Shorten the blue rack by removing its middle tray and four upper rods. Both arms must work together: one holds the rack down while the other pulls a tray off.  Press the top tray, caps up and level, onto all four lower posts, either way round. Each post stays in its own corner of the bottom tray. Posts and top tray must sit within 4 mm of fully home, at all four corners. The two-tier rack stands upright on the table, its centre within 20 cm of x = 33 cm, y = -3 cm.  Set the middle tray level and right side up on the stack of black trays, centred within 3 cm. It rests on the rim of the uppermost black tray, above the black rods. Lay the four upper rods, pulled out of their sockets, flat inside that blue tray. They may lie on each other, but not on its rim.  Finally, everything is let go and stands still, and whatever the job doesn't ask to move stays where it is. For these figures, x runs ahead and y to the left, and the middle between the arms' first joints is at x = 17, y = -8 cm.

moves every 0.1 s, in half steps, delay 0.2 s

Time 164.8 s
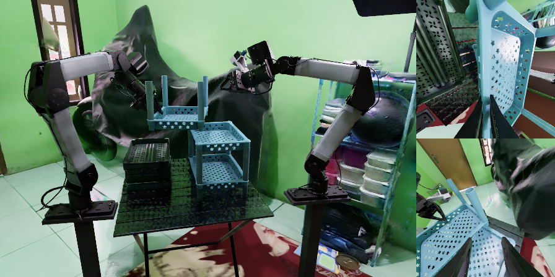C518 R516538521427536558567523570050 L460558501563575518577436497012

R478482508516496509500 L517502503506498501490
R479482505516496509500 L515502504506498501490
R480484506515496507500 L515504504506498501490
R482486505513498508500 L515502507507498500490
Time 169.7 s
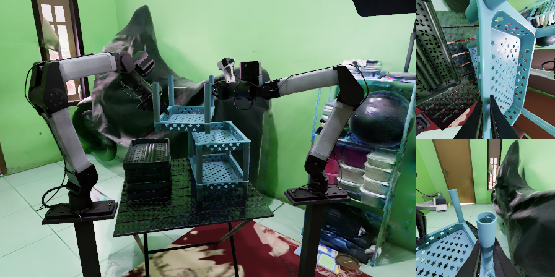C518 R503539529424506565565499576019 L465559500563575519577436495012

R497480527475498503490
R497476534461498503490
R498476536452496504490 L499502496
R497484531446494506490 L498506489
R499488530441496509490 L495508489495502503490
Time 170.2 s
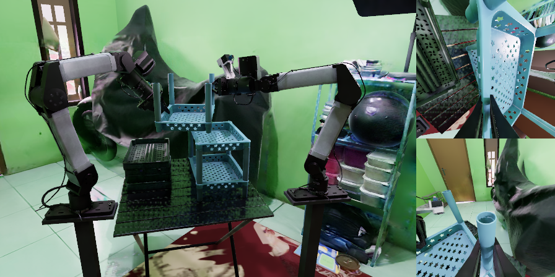C518 R503537533425515565566508575019 L465558502564573522576435494012

R500488529437498511490 L493510490496502505490
R500484529437498514490 L493510490499504506490
R501480526435500515490 L492510491499504506490
R501474523435500515490 L490510490497504507490
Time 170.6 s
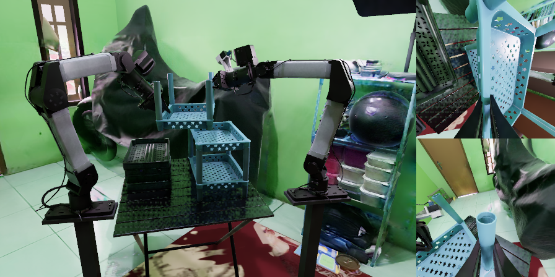C518 R503538538425532558565526571019 L466557502565573521575434496012

R478478493437502511490 L490512490497504507490
R456486460440502508490 L492512488497504507490
R461516454453498498490 L497506495
R453538442452498490490 L498502497
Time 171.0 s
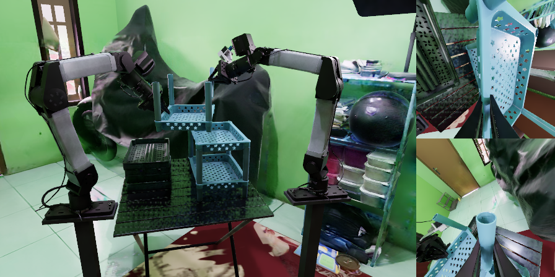C518 R501530541424539552565549558019 L465558501564574520576436495012

R455542446449504486490
R463524457462504490490
R465530449459504490490
R471538447454508486490
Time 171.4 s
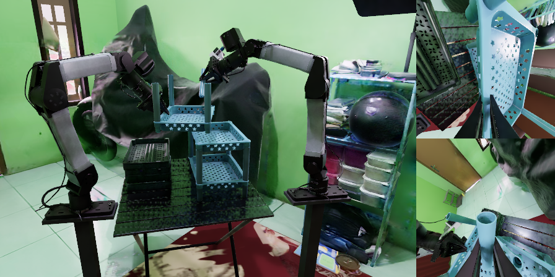C518 R491532531423550540564560548019 L465559500564575519577436494012

R473530458463508489490
R475548449463506484490
R483562444461506483490
R483554446465506485490
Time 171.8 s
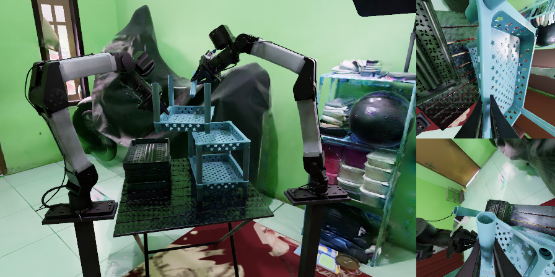C518 R486535524426559532567565536019 L465559500563575519577436495012

R481558440464506486490
R481560438464506486490
R484558441465504488490
R482562435465502488490
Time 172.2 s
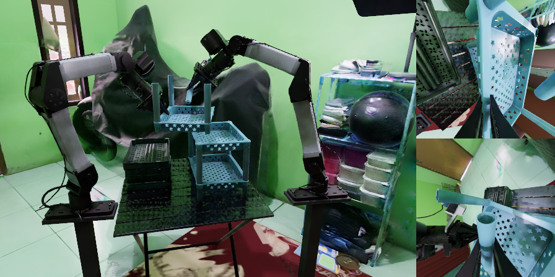C518 R482542514429567524571566524019 L465559500563575519577437495012

R482568435464502486490
R480572436464502483490
R485560454471502486490
R490560468474502487490
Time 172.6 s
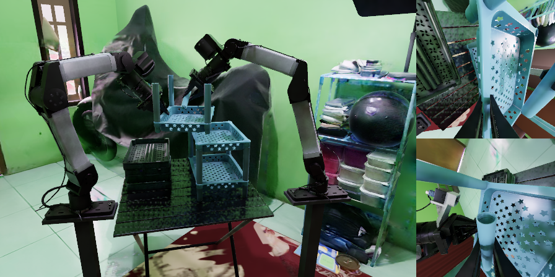C518 R479547504431571515573567513019 L465559500563575519577437495012

R494558477477500487490
R492556478478500489490
R489550481479498490490
R490538485484498491490
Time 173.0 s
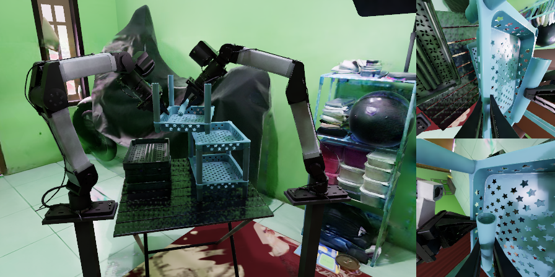C518 R478553500435575509576565505019 L465559500563575519577437495012

R489536488485496493490
R492534491488496494490
R493536493488496494490
R493538497487498492490
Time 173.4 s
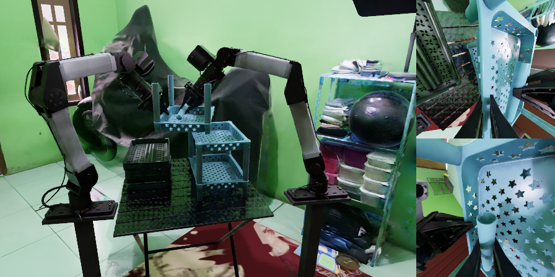C518 R477557499436576505576564501019 L465559500563575519577437495012

R492540498487498492490
R493538500488498494490
R496532501491498494490
R498526501493498493490
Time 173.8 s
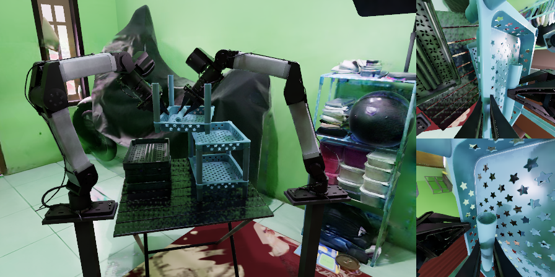C518 R476559498436577501577564499019 L465559500563575519577437495012

R498518501494498495490
R498518501494498495490
R498518501494498495490
R499518503494498495490
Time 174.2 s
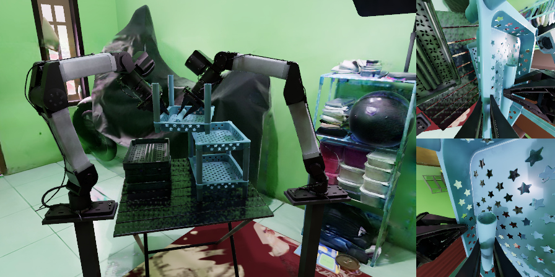C518 R476560497437577500577563499019 L465559500563575519577437495012

R499518503497498495490
R498518504497498495490
R499518506497498495490
R501518504495498493490
R501518504495498493490
R501518504495498493490
R501518504495498493490
R501516504497498495490
R502514503
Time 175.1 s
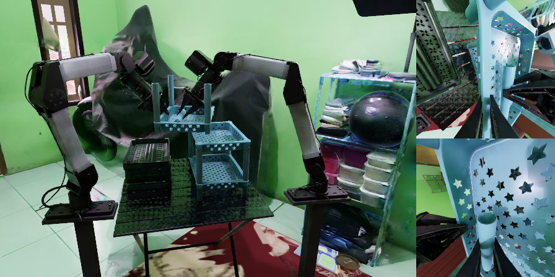C518 R476561497437577499577563499019 L465559500563575519577437495012

R504506502
R504502499
R504502499
R504502499499500498514
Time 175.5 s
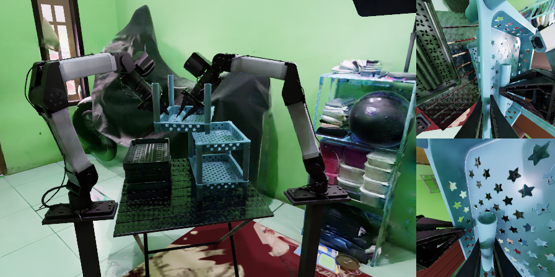C518 R475562498437578499578563498019 L465559500563575519577437495012

R504502499499500498514
R504502499499500498513
R507504500
R507504500
R507504500
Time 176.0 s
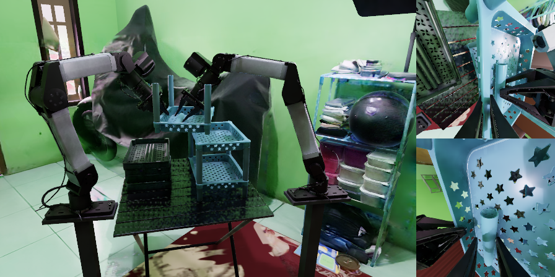C518 R475562498437578499578563498032 L464559500563575519577437495012

R519468499516498499500
R532432500532496500500
R554412494547496502518
R574408483557494505518
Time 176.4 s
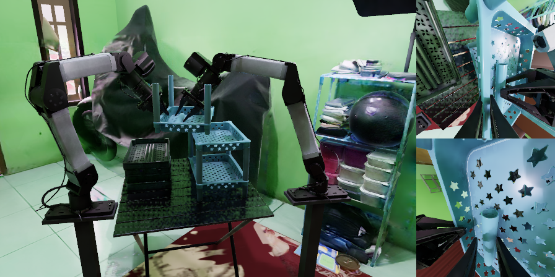C518 R476560498437578501578563500032 L464559500563575519577437495012

R596430473558494504510
R603446477557496505500
R585460490549500505500
R573464493549500508500
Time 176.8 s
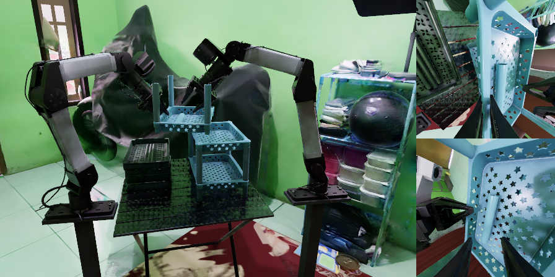C518 R488550492436575516576562519050 L464559500563575519577437495012

R569466491549500508500
R568470490546500507500
R573460489547500511500
R575458489550502512500
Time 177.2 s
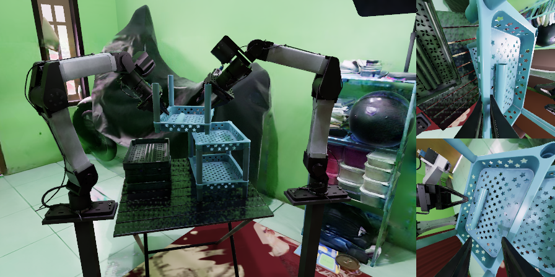C518 R500547488434570528575557534050 L464559500563575519577437495012

R569462491546504510500
R564462483548504510500
R561464475556504510500
R543472456560504510500
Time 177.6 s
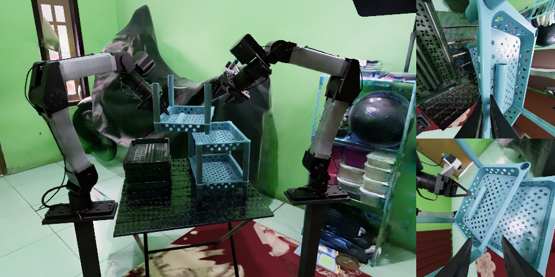C518 R510543483430560539571553548050 L464559500563575519577437495012

R524470450564506512500
R500470454561510514500
R490476461557512512500
R486480469548514510500
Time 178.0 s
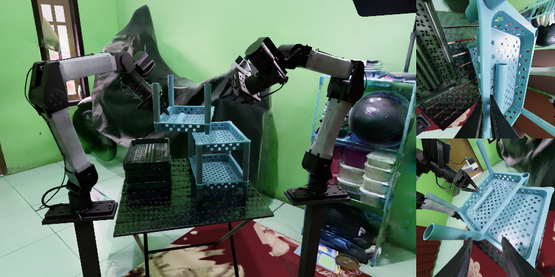C518 R514541470424545547565540565050 L464559500563575519577437495012

R494482487536512509500
R496480491530510508500
R499478491526508509500
R498484482526506506500
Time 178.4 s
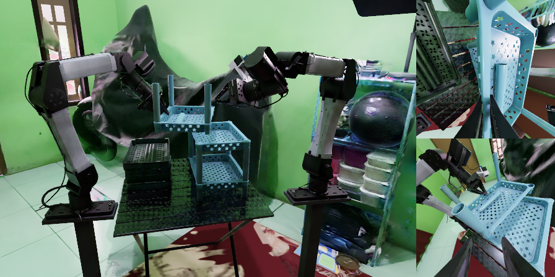C518 R511540464424534556565530570050 L465559500563575519577437495012

R498488482523506506500
R499488488521506505500
R499488491519506506500
R500488490518506505500
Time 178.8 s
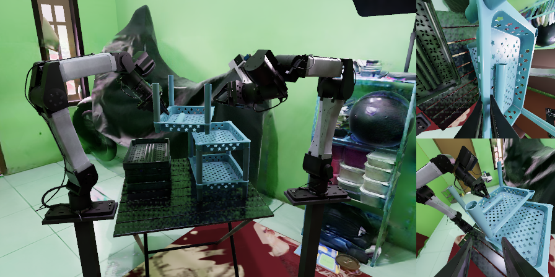C518 R510539460423527558564525572050 L465559500563575519577437495012

R499492488519504504500
R500494490518504502500
R502492496514504503500
R506494501511504502500
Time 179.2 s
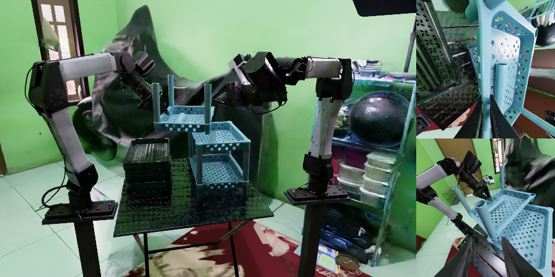C518 R509538458423523559564523574050 L465559500563575519577437495012

R507496503510504500500
R507498503510504500500
R507498503509504499500
R507498503507504500500
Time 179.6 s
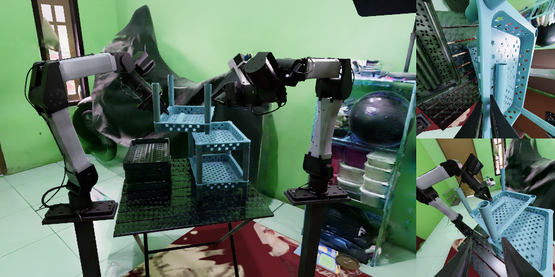C518 R508538458423521560564522574050 L465559500563575519577437495012

R507498503507504500500
R508498504507504500500
R508496504507504500500
R508496504507504500500
R508496504507504500500
R508496504507504500500
R508496504507504500500
R507498503507504500500
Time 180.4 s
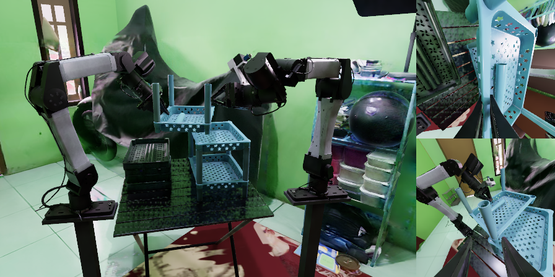C518 R508538458423521560564521574050 L465559500563575519577437495012

R504498502
R504500502
hold
hold
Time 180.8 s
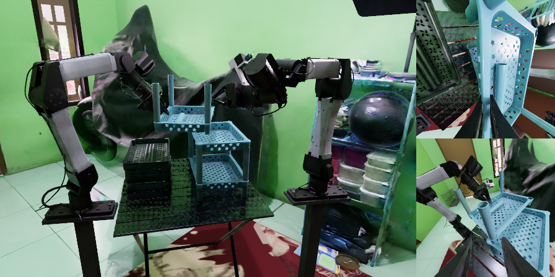C518 R509538458424520562565519574050 L465559500563575519577437495012

hold
hold
R485500517516500499500
R469502533532502497500
R457502547544502497500
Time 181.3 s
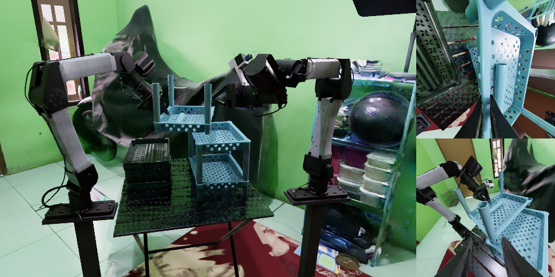C518 R509538458424519562565517574050 L465559500563575519577437495012

R451480553546502503500
R457458539530498508500
R464448529515496514500
R476448514503494515500
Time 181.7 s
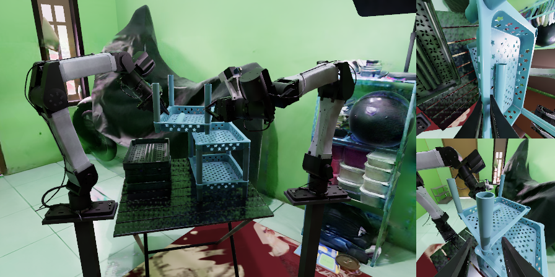C518 R503545465427509567567493574050 L465559500563575519577437495012

R485466506500492510500
R489480498500492507460
R492486498499492506460
R492488498497492507469
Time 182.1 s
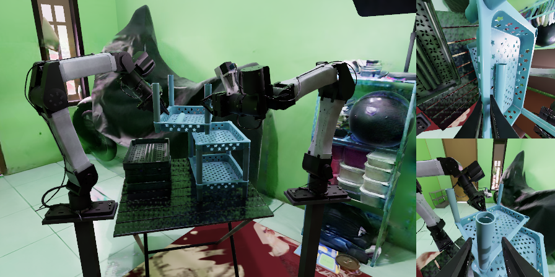C518 R501540467426504568567494574031 L465559500563575519577437495012

R494492502498494504482
R494494502498494504482 L499504498
R494494502498494504482 L499504498
R495488511483494504490 L499504498
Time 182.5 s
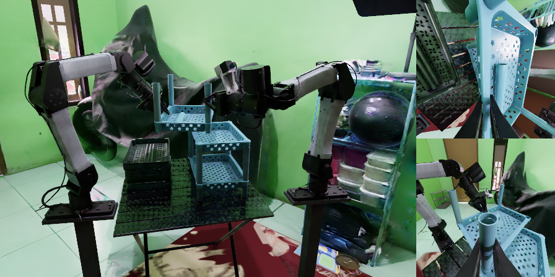C518 R500539467426504567567495574019 L465558500563575520577436495012

R495484521470494506490 L499504498
R496480529456494506490 L499504498
R499478537445494509490 L499504498
R503478539439496510490 L499506498
R503482539436498513490 L501508497
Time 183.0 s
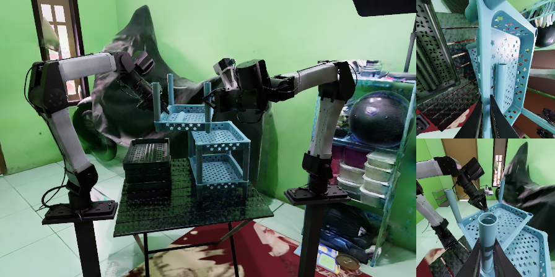C518 R500538470425514565566503575019 L465558501564574520576435495012

R504484538433500515490 L501508497
R503486537431500516490 L499510498
R502480535432502518490 L499510498502504503490
R502476530434500517490 L499510498501504504490
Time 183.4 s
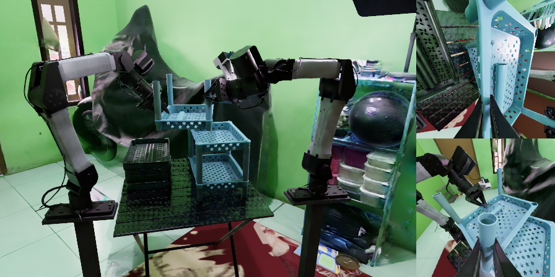C518 R500538475425531559566523572019 L465558501564574520576435497012

R485484525436500510490 L501510497
R470500516438498501490 L501510497
R454512510440498498490 L499510498
R448524509441496492490 L499510498
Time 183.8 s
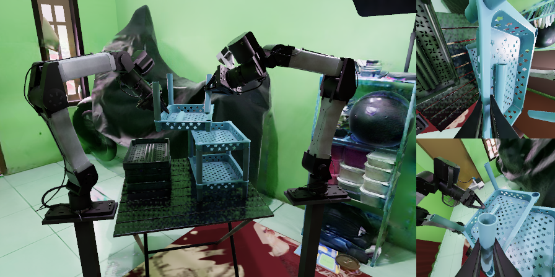C518 R499533482425541553567548557019 L465558500564574520576435495012

R454530510441496492490 L499510498
R459526514441498495490 L499510498
R464534515441498495490 L499510498
R465540517441496495490 L499510498
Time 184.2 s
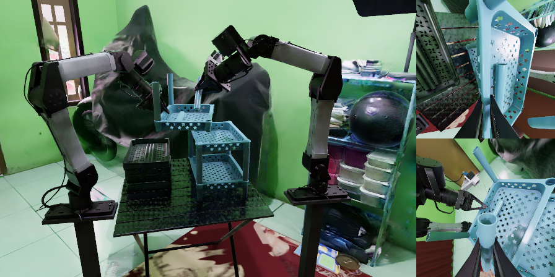C518 R491536487429556543571557541019 L465558500564574520576435495012

R470554520441496492490 L499508498
R473562524441494492490 L500508500
R474562523442494494490 L500508500
R475556517447494497490 L499508503
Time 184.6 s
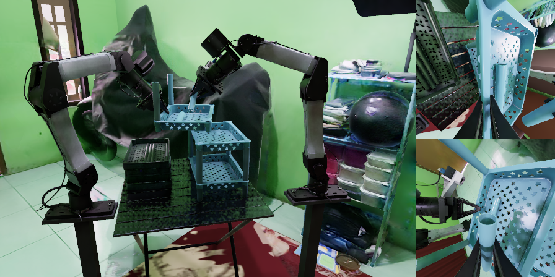C518 R487545494435570530576561522019 L465558500564574520576436495012

R477538506455492502490 L499506503
R479530498463492503490 L499506503
R480528492468492503490 L499506503
R481530494472494502490 L499506503
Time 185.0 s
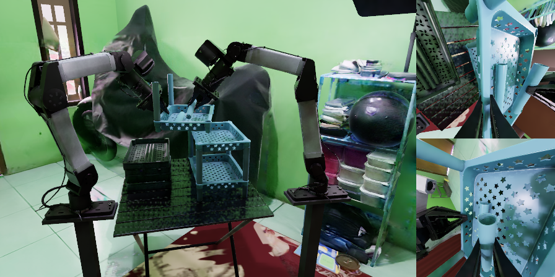C518 R486553498438577515578561508019 L465558500564574520576436495012

R482530495475494503490 L499506503
R483526497478494503490 L499506503
R482520495481496504490 L499506503
R481516496485496506490 L499504503
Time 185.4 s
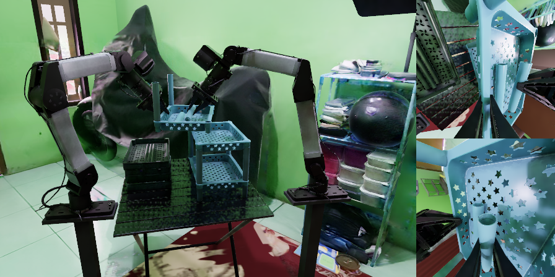C518 R485558498440580507580560502019 L465558500564575519577436495012

R482516495485496506490 L499504503
R482518498486496505490 L499504503
R483512500487496506490 L499504503
R483508500489496505490
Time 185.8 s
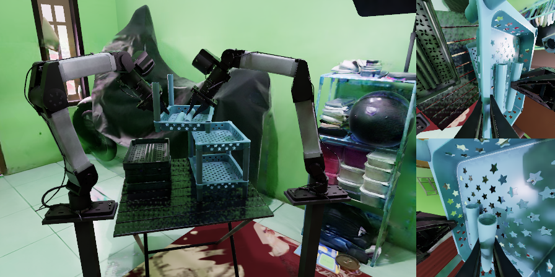C518 R484561498441580503580559500019 L465558500564575519577436495012

R487502499492496506490
R487500499493496507490
R487496499493498507490
R488496501493498507490
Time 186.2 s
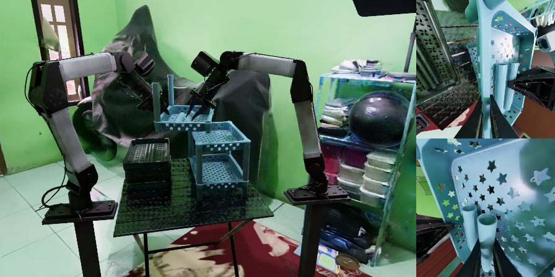C518 R484562498441581502581559499019 L465558500564575519577436495012

R488494501495498506490
R488494501495496506490
R488494501495496506490
R488494501495496506490
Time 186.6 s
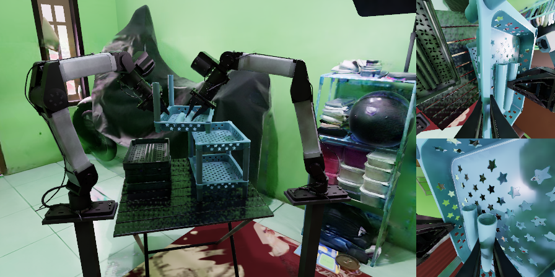C518 R484562498441581502581559498019 L465559500563575519577436495012

R488494501495496506490
R490494500495496506490
R490492500496498508490
R490492500497498507490
R492492498499498506490
R494494499
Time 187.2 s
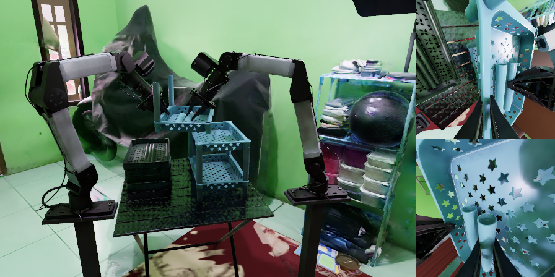C518 R483562498440580500580560498019 L465559500563575519577436495012

R496494501
R494494499498498504514
R493494500498498504514
R494494502501498504512
R496498501
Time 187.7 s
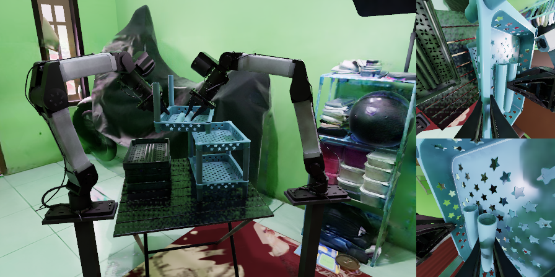C518 R483562498440580499580560498031 L465559500563575519577437495012

R497498502
R497498502
R508464502515498504500
R520430501533496506500
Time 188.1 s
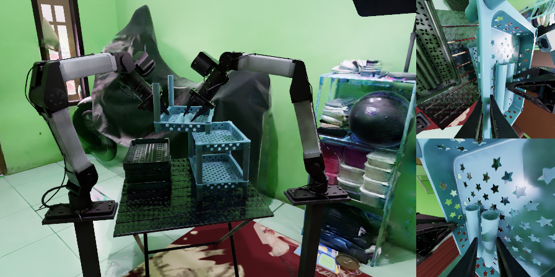C518 R483562498440580499580560498031 L465559500563575519577437495012

R524410489547494509519
R525406473556492507519
R522420451561492507510
R516430445562496508500
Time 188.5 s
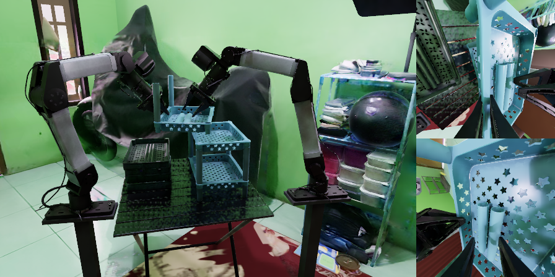C518 R483554496438578509578562509050 L465559500563575519577437495012

R510440444563498510500
R505446451563500510500
R499448457564502512500
R497448461565504513500
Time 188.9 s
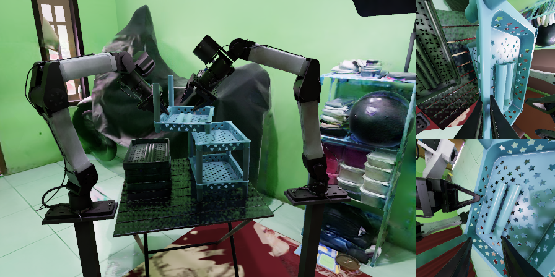C518 R483547483434571525575558532050 L465559500563575519577437495012

R491450462565504513500
R486452466565504513500
R477458470565504513500
R467470469566504511500
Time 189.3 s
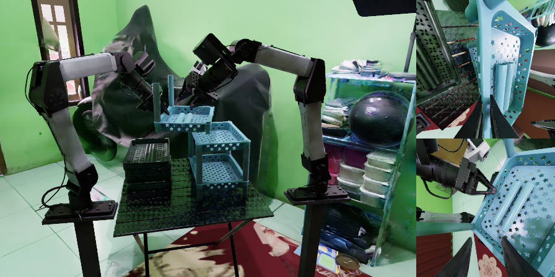C518 R482542472429558541570550551050 L465559500563575519577436495012

R473484485548506506500
R472484488543506507500
R474482491542506508500
R474480484540502509500
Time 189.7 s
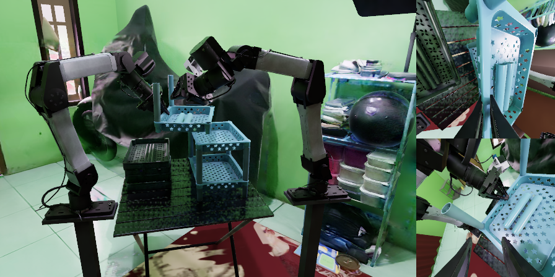C518 R477540467427544552568538563050 L465559500563575519577436495012

R480486485531502506500
R482488488526502506500
R486488490523504506500
R486490487523502506500
